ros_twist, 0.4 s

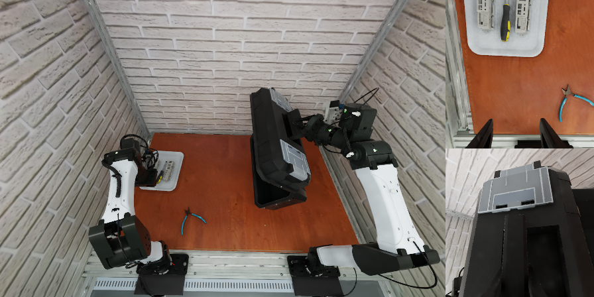R 374 -192 459, 80 48 -36, 3 -64 -77, 22. L 267 384 201, 19 3 -98, 0 -100 -3, 48. Camera -104 79 884, 64 -1 -77, 1 -100 2

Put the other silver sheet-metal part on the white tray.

right_twist: {linear: {x: 0.007, y: -0.008, z: 0.011}, angular: {x: -0.73, y: -0.06, z: -0.11}}
right_gripper: {position: 0.000}
left_twist: {linear: {x: 0.004, y: 0.003, z: 0.002}, angular: {x: 0.01, y: -0.02, z: -0.01}}
left_gripper: {position: 0.049}
